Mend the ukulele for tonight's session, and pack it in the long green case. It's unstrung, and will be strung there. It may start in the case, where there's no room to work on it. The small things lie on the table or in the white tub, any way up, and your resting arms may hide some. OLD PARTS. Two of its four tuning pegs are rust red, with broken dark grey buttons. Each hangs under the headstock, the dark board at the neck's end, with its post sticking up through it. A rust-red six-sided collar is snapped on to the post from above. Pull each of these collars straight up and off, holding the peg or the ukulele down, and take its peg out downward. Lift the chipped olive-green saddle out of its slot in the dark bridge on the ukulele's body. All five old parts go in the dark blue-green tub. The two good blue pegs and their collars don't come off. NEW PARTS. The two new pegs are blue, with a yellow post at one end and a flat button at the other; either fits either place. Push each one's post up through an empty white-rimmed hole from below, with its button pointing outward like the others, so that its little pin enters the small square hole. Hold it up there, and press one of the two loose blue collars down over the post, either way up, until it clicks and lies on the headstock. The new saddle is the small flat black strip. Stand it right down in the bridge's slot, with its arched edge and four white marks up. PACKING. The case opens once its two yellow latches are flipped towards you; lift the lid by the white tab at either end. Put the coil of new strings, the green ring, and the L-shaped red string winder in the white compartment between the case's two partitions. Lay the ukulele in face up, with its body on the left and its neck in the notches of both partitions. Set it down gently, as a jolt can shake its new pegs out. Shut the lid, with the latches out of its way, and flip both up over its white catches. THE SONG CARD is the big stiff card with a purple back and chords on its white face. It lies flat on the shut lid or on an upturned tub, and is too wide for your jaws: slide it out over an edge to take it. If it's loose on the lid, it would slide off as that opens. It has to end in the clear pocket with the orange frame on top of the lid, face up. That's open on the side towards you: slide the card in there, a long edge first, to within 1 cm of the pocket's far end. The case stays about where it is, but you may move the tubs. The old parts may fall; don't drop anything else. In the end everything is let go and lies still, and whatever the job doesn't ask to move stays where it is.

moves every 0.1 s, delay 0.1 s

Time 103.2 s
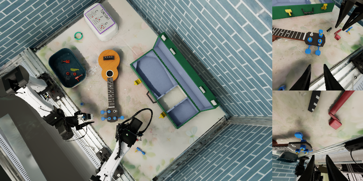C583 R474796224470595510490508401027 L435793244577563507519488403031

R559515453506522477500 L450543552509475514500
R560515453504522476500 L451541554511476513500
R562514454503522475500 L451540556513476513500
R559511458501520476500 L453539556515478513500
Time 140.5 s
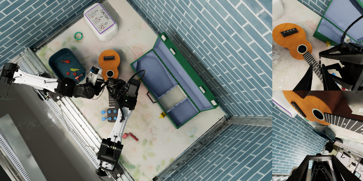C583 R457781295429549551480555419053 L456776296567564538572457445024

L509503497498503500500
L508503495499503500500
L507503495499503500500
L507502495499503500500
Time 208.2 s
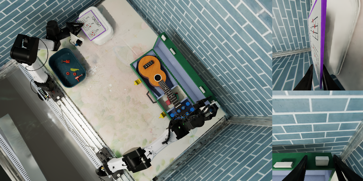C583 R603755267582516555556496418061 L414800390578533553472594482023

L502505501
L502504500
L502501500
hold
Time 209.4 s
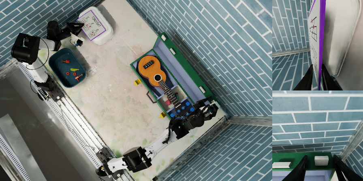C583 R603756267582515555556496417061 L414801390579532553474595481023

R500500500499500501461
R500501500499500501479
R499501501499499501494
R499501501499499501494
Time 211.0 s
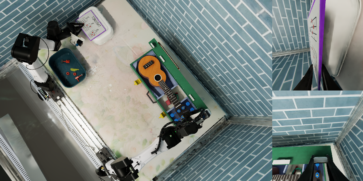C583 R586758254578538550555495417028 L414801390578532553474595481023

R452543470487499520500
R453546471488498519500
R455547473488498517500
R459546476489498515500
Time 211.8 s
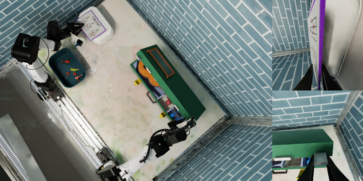C583 R568771240569558543555497416028 L414801390578532553474595481023

R466547482491497512500
R467548483491497512500
R468549484490497512500
R469551484490497512500
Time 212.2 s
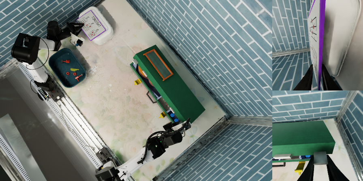C583 R563779237567562542555497417028 L414801390578532553474595481023

R469554485490497512500
R471558486490498512500
R472561487491498512500
R476562489491498511500
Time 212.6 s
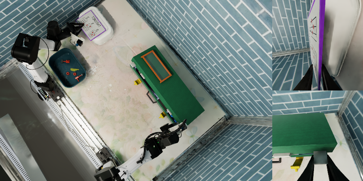C583 R559787234565564541556496417028 L414801390578532553474595481023

R478564491491498511500
R480565492491498512500
R482565494491498512500
R485550496493498509500
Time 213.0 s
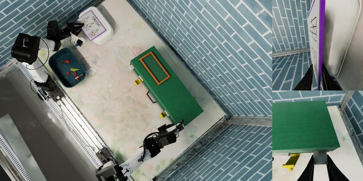C583 R557797232563568539556496417028 L414801390578532553474595481023

R487535497495498507500
R488525498496498505500
R488524498496498505500
R488524498496498505500
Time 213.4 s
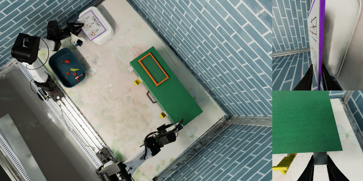C583 R556802232561570538556496417028 L414801390578532553474595481023

R488524498496498505500
R488522498496498506500
R488522498496498506500
R488521498496498506500
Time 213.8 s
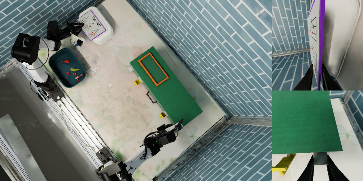C583 R556803232561569538556496417028 L414801390578532553474595481023

R488521498496498506500
R488520498496498506500
R488520498496498506500
R488519498496498506500
R488518498496498505500
R488518498496498505500
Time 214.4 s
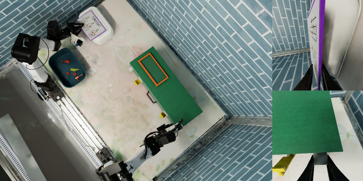C583 R556803232561570537556495417028 L414801390578533553474595481023

R492511499498499503514 L501489501500500500476
R496505499499499502510 L502477502500500500476
R501498500501500500506 L503467502499500500490
R515480502505502493500 L499482495492498503500
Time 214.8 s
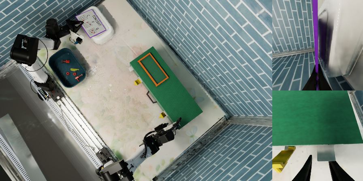C583 R552809231556575536558496419039 L416793392580527554476596487004

R519475503506503491500 L499483494493499503500
R519475503506503491500 L500474497
R514468499506503491500 L505474490499494501497
R508461495506503491500 L511478482500489502497
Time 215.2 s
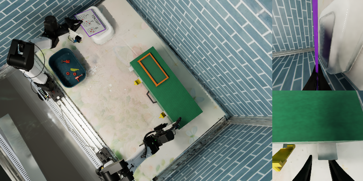C583 R551809231555576535558496419039 L415789392578534553473594480004

R503455492506502491500 L517481471500483502497
R500451490506502491500 L516487465499478501497
R500459493506502490500 L513490464499474499497
R499469495505503491500 L510490466500471496497
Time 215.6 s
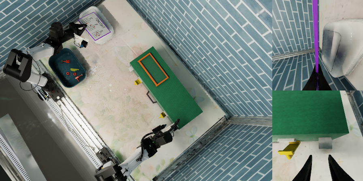C583 R548803230556574537558496419039 L425784380572536560471593479004

R499479499505503491500 L510488466502471493497
R501481502506503489500 L509486466503471491497
R503480506507503487500 L510483466505473488497
R508476509509504485500 L510478466507475486497
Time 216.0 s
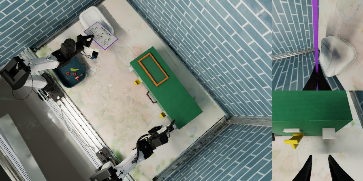C583 R542805228554576537560496420039 L436784363561536571473593475004

R512473511510505483500 L511476465508478484497
R513472512511505483500 L513478465507481484497
R513473513512505483500 L516482464506485485497
R514473513512505482500 L520482464506489486497
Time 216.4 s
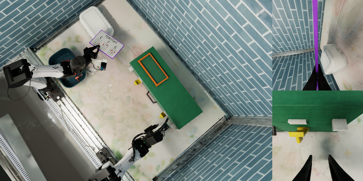C583 R537808230556574538561495421039 L445782347555528578481596479004

R514473514513506482500 L526478462506493485497
R513472514513506483500 L530478461506496484497
R514472515513506483500 L533482459505499486497
R514473515513506483500 L534486458504502488497
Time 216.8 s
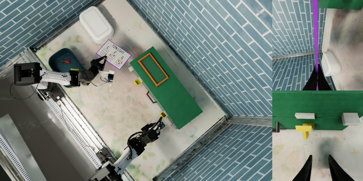C583 R533810233559570541562494421039 L457782331558521579485598485004

R513475515513506484500 L535488458504505490497
R513477514513506485500 L537489457504508491497
R513478513513506486500 L537492458503511494497
R513477513513506486500 L538493457503513495497
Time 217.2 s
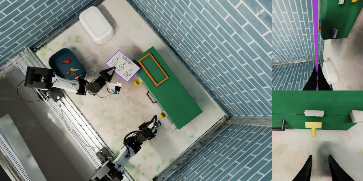C583 R530812236562565543562493422039 L469783315567516573486599491004

R513476513513506487500 L536494460502514496497
R514475513513506487500 L535496462501515497497
R516474512513506488500 L528498470500514497497
R517473510512506488500 L523498476499512496497
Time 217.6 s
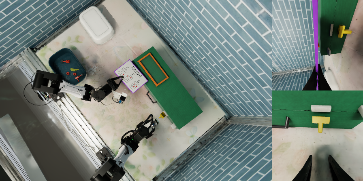C583 R528814238564562545562493422039 L480785303576516563484599495004

R518472509511506489500 L514496485498508495497
R518472508511506490500 L509493491498504494497
R518472507510506491500 L504492494499503495497
R518473506510505491500 L503492496499502495497
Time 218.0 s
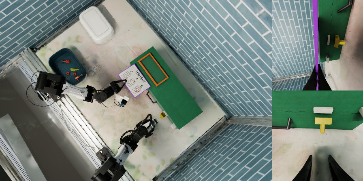C583 R528814239565560546561493421039 L484787299581516557483599496004

R517474506510505491500 L503492497499501495497
R517474506510505491500 L502492497499501495497
R516476505509505492500 L502493498499500496497
R513480504507504494500 L501493499499500497497
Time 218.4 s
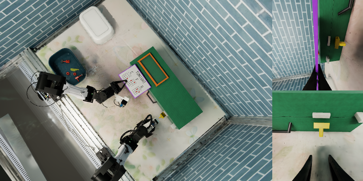C583 R529812239568557546560493420039 L484786298582515556485599496004

R510484503505502495500 L501495500
R507488503504501496500 L501496500
R505490503503500497500 L500497500
R503493502 L500498500
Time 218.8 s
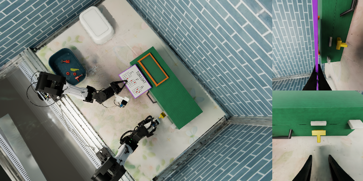C583 R531809240571552547558495418039 L485785298582514556487599495004

R501496502
R501497501
R500498501
hold
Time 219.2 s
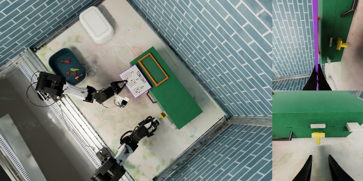C583 R532808240572551547557495418039 L485785298582514556487599495004

hold
hold
hold
hold
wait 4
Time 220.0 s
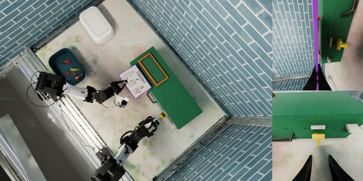C583 R532807240572550548557495418039 L485785298582514556487599495004

hold
R506500506499500501482 L502505502
R512499512499500501482 L505511503500499500497
R518500516499500501490 L507516504501498499497
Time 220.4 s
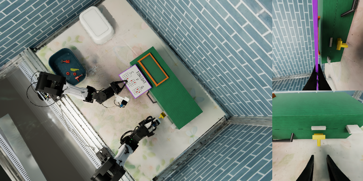C583 R533806242572549548558495418026 L485785298582513556487599495004

R517508514498500502500 L509522505
R509515506496500503500 L505520505
R506511504496500503500 L503512504
R506505504497500503500 L501507504
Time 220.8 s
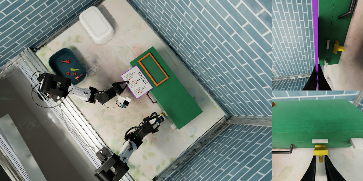C583 R539805247573549548557495418021 L487789297582513556489599494004

R507501505 L501507504
R507500505 L500508504
R507499505 L500508504
R507499505 L500507504
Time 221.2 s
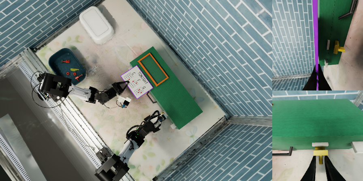C583 R540804248572551548558495418021 L487789297582512556490599494004

R507500505 L500506504
R507500505 L500505503
R507500505 L499505503
R506501504 L499505502
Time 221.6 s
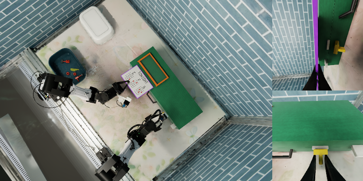C583 R542803249571552547558495418021 L488789298582511557490599495004

R505501503 L499505501
R504502503 L499505500
R504502502 L499505500
R503502502 L499505500
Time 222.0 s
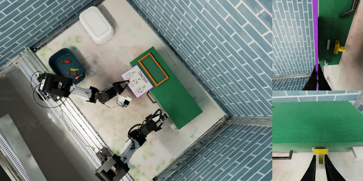C583 R542802249571552547558495419021 L488789298582511557490599495004

R503502502 L499505500
R503502502 L499504500
R502502501 L499504500
L499504500
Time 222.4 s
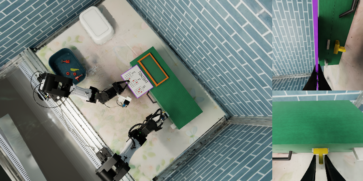C583 R543803249571552547558495419021 L488789298582511557490599495004

L499504500
L499504500
L499504500
R501498501 L499504500
R501498501 L499504500
R501498501 L499504500
L499504500
R501498501 L499504500
L499504500
L499504500
L499504500
L499504500
R501498500 L499504500
L499504500
L499503500
L499503500
R492497494 L502503503
R483496488 L504503505
R474490480 L507503508
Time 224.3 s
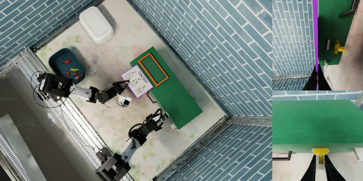C583 R543803249571552547558495419021 L488789298582511557490599495003

R469486474 L510503510
R469482475 L512503510
R471488477497501503500 L512503508
R473499477494501506500 L511504506
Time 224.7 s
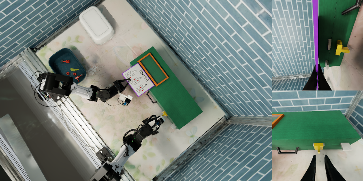C583 R537793245574544550558496418021 L490789301582511557490599495003

R475508477493501508500 L511504505
R476513479492501508500 L511503505500499501497
R478516481492501508500 L510503505
R482519484493501508500 L511503506
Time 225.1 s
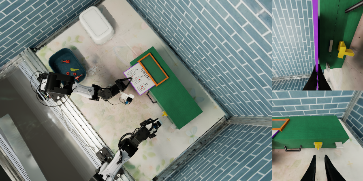C583 R534787241575543551557496418021 L492789302581511557490599495003

R485521486493501508500 L511503506
R486523488493501508500 L511504506
R487521489494501507500 L510504506
R488519490495501506500 L510504506
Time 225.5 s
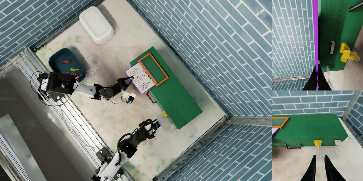C583 R532787240574545550558495418021 L494789304581511558490599495003

R488518490495501506500 L510504506
R490516491495501505500 L508504505
R493510494497500504500 L506504503
R496507496498500502500 L505504502
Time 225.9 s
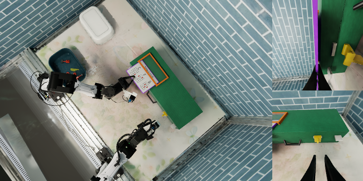C583 R530790238573549548557495418021 L496789305581511558490599495003

R498504498 L505504501
L504504501
L504504501
L503504501
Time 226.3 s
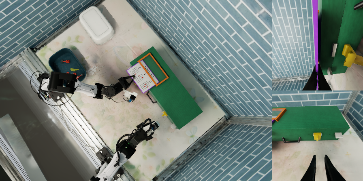C583 R529792237572551547557495418021 L496789305581511558490599495003

L502504500
L501504500
L501504500
L500503500
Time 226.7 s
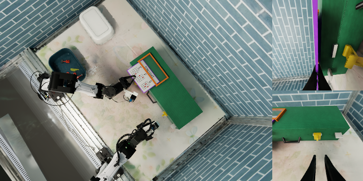C583 R529792237572551547557495418021 L497789306581511558490599495003

L500503500
L500503500
L500503500
L500503500
L500503500
L500503500
L500503500
L500503500
L500503500
L500503500501500501537
L500503500501500501537
L500496499500500498524
L502478498499500492500
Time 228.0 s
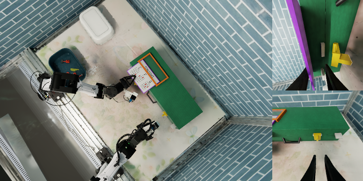C583 R529792237572551547557495418021 L496796306580517558482598496039

L502478498499500492500
L502479498499500492500
L496479495499500492500
L491479491499500492500
L486479488499500493500
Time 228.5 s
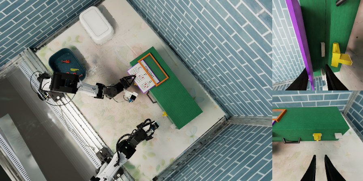C583 R529792237572551547557495418021 L496796306580517558482598496039

L484478486499500493500
L484478484499499492500
L483478485499499492500
L486478488490497491500
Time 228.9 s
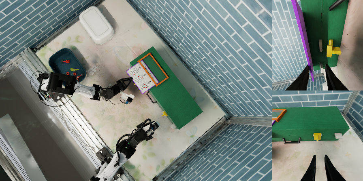C583 R529792237572551547557495418021 L491796302580517557481598497039

L489479490482496491500
L493480492471493491500
L493488492465491493500
L496494491459488494500
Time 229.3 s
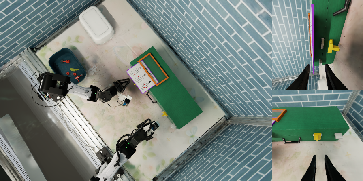C583 R529792237572551547557495418021 L487793300579523556485597481039

L498498489455486493500
L498500487452482492500
L497501487450479492500
L497500487449475491500
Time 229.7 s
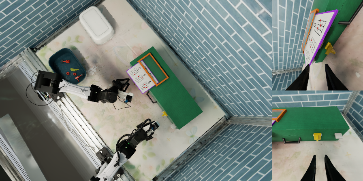C583 R529792237572551547557495418021 L488792298573542554495582443039

L498498487449472491500
L500498490451470490500
L502501491452468491500
L503507496457468493500
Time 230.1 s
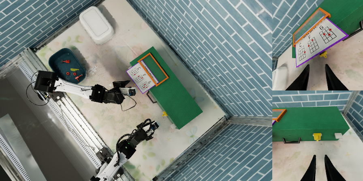C583 R529792237572551547557495418021 L490788293566559546520545413039

L504513499461469495500
L503514500469474497500
L503510500476478498500
L501506499485485499500
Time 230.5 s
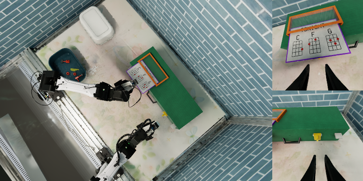C583 R529792237572551547557495418021 L493789293558571540547510412039

L501503500491491499500
L499503500496495500500
L501502501498497500500
L502501501
